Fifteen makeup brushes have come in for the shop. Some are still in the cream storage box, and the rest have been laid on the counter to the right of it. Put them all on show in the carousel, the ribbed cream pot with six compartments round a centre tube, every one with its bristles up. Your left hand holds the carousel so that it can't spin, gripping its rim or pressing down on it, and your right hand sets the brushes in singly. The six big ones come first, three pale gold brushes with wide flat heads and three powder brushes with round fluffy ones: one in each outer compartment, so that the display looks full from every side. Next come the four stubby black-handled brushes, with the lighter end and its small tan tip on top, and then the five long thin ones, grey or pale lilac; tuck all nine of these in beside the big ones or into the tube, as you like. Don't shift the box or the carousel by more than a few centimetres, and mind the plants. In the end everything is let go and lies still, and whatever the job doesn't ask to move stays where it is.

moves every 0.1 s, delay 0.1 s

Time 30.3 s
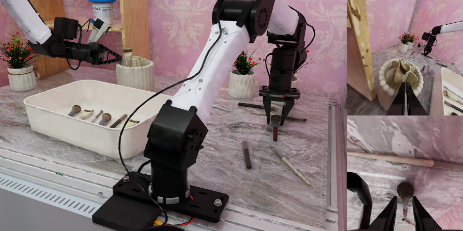C522 R567591454497600491597501475031 L455560518599515503507469405004

R501507502 L498515498494500504500
R501507501 L498515498494500504500
R501506501 L498515498494500504500
R501506501 L498515498494500504500
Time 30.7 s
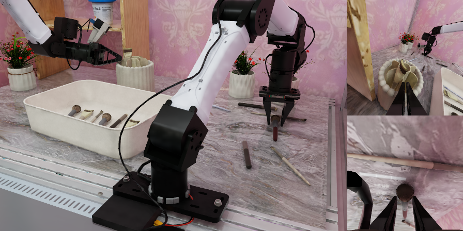C522 R567592454497600492597501475031 L455560518599515503507469405004

R501505501 L498515498494500504500
R500504501500501500477 L498515498494500504500
R500504501500501500477 L498515498494500504500
R500504500500501500489 L498515498494500504500
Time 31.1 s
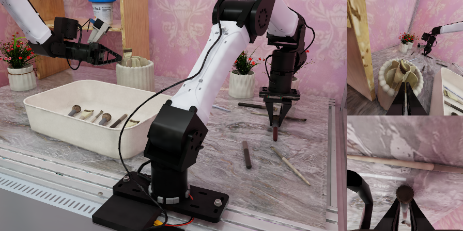C522 R567592455497600492597501475015 L455560518599515503507469405004

R500504500500501500494 L498515498494500504500
R500504500500501500494 L498515498494500504500
R500503500499501500494 L498515498494500504500
R497485499500501500490 L498515498494499504500
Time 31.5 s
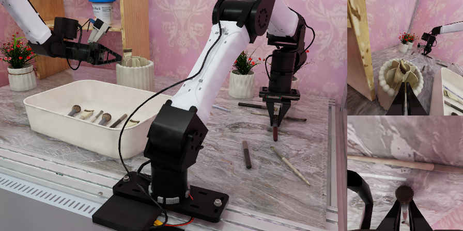C522 R567592455497600492597501475015 L455560518599515503507469405004

R494467499501501499490 L498515498494500504500
R485448507505500496490 L498515498494500504500
R476429514509499493490 L498515498495500504500
R480432514510499493490 L498515498495500504500
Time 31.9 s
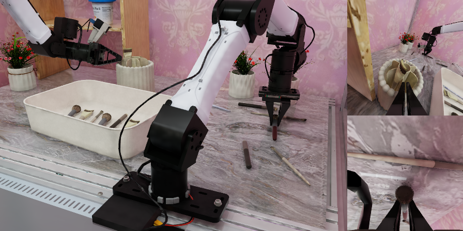C522 R566588455498600492597500474015 L455560518599515503507469405004

R470432519512497492490 L498515498494499504500
R462441519512496493490 L498515498494500504500
R457449518511495494490 L498515498494500504500
R459449522513494494490 L498515498495500504500
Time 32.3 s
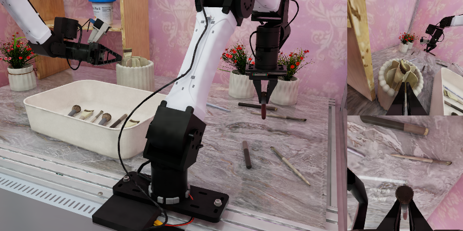C522 R555575460504600500598496479014 L455560518599515503507469405004

R463450523515495494490 L498515498494500504500
R466453521515495495490 L498515498494500504500
R464455521515495495490 L498515498494500504500
R463456522515495496490 L498515498494500504500
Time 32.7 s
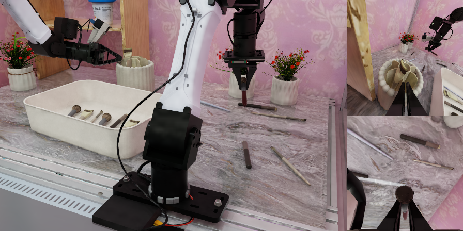C522 R543567465508599509599493486014 L455560518599515503507469405004

R461456524516494496490 L498515498494500504500
R461456523516494497490 L498515498494500504500
R461456522516495498490 L498515498494500504500
R461456522517495498490 L498515498494500504500
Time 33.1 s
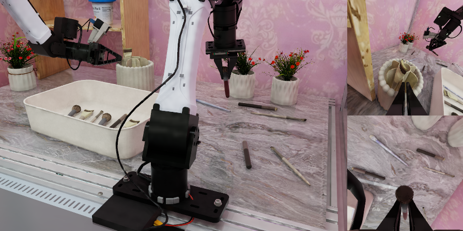C522 R533562471509598517599492493014 L455560518599515503507469405004

R461457522517495499490 L498515498494500504500
R460457522517494500490 L498515498494500504500
R460457522517494500490 L498515498494500504500
R459456522518494501490 L498515498494500504500
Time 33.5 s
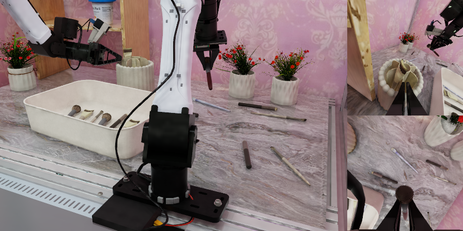C522 R521558477508596527600492499014 L455560518599515503507469405004

R458455523519494501490 L498515498494500504500
R458454523519495502490 L498515498494500504500
R458454523519495503490 L498515498494500504500
R458454523518495504490 L498515498494500504500
